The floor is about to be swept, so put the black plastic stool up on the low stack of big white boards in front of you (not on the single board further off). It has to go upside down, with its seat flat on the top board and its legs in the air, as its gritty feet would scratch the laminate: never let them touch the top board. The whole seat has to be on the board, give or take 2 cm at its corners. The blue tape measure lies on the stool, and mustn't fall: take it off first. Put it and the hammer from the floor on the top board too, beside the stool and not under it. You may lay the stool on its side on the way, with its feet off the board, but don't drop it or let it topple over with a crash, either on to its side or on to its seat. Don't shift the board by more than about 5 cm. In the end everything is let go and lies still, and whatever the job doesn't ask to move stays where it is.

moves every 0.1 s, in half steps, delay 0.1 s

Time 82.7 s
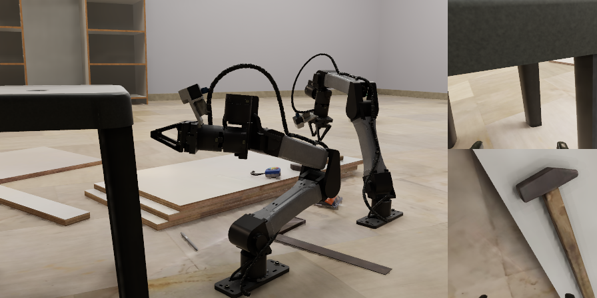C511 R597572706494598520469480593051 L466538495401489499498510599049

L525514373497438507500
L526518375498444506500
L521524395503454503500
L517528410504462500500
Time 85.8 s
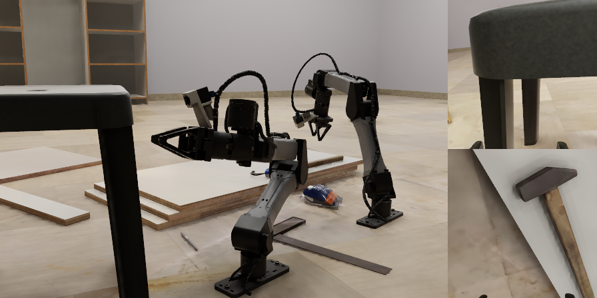C511 R597572706494598520469479593051 L469537468411482459456513589049

L471520453503502499500
L461528438508498497500
L452528447508500497500
L448518463506500496500
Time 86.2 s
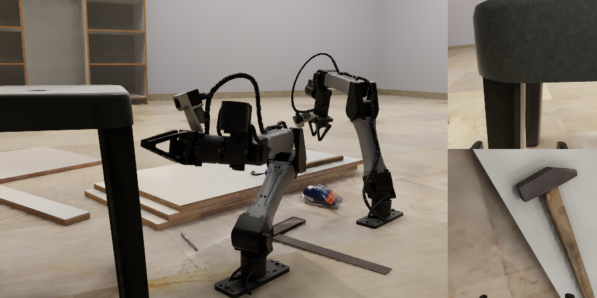C511 R597572706494598520469479593051 L463539461409484461459511590049

L455502478
L465488485495496502500
L475484486493494502500
L480490486496494500500
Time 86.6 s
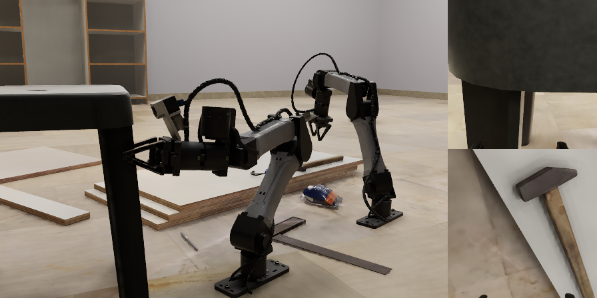C511 R597572706494598520469479593051 L454541458407488464463508593049

L489492489496494500460
L498496493496494500460
L507496494496492500470
L510496497496494500491
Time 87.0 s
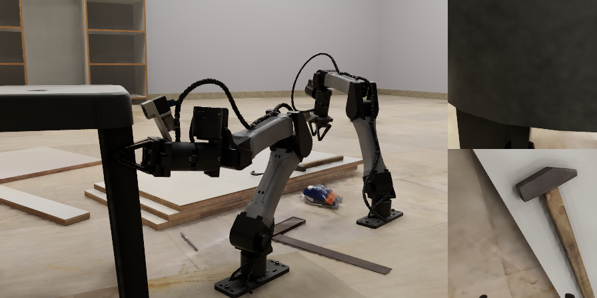C511 R597572706494598520469479593051 L451542456407489464463508593008

L510496497497494501492
L509496499499494502493
L509496499501494503493
L509494499503494503493
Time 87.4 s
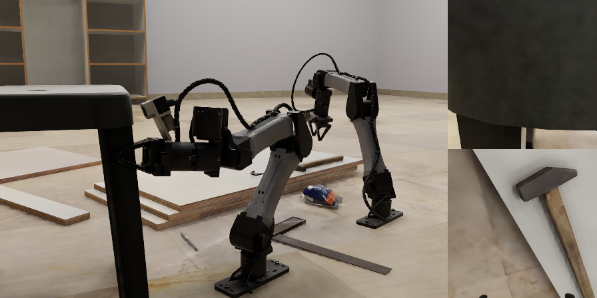C511 R597572706494598520469479593051 L451542456407489464463511592007

L510494497503494503493
L509496499503494503493
L509496499503494503493
L510496497503494503493
L510496497503494503493
L509494499503494503493
L509494499503494503493
L510496497503494503493
L510496497503494503493
L510496497503494503493
L509494499503494503493
L509494499503494503493
L509494499503494503493
L510496497503494503493
L510496497503494503493
L508496497503496503493
L508496497503496503493
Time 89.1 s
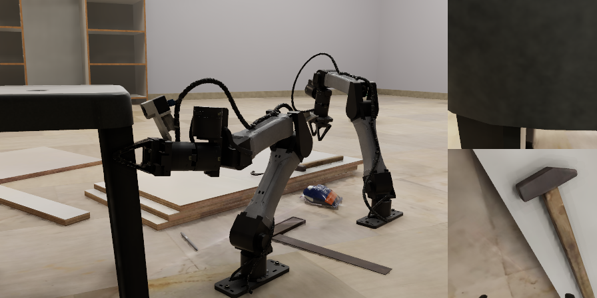C511 R597572706494598520469479593051 L451542456407489464463511592007

L478484524498520506493
L447472548493546506493
L410464558489570506493
L382450573486590510493
L369448585483600511493
L372452595484604509493
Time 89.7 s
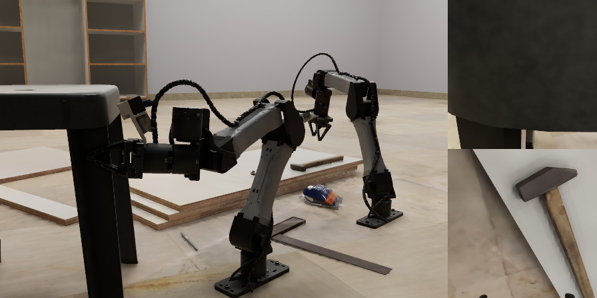C511 R597572706494598520469479593051 L438542454402490481480511597007

L386442608481602512493
L403434615478598513493
L442406634469586520493
L477376645460574527493
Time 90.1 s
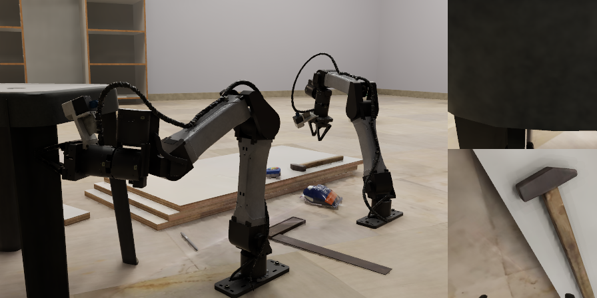C511 R597572706494598520469479593051 L418542457401490513512511599007

L525352659452556535493
L557330665448542542493
L587330664446522546493
L606330660448508547493
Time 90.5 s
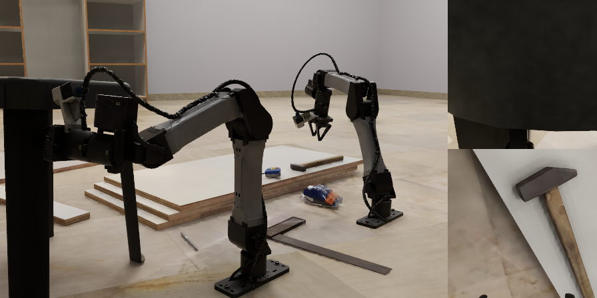C511 R597572706494598520469479593051 L412534473408490537535521591008

L615344659451500545493
L616366651456494541493
L613392637464488538493
L604412625473482532493
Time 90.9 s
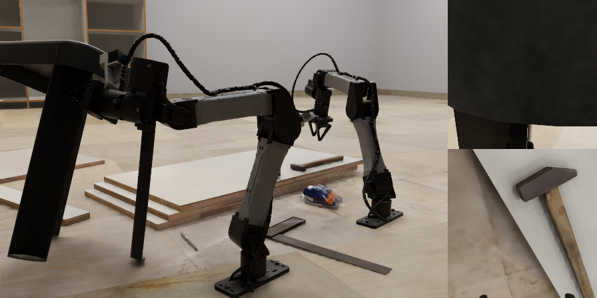C511 R597572706494598520469479593051 L425518499412485545533549581008

L597430610487478527493
L590438596500472522493
L589438581516470519492
L590430567529468520492
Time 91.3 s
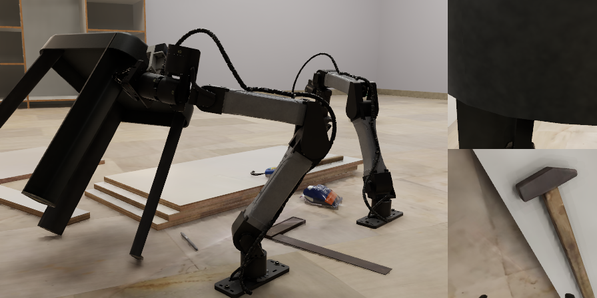C511 R597572706494598520469479593051 L440511523416482552528567569009

L593406537546468526491
L596374513564468533490
L597348486586470537490
L605322465607474541490
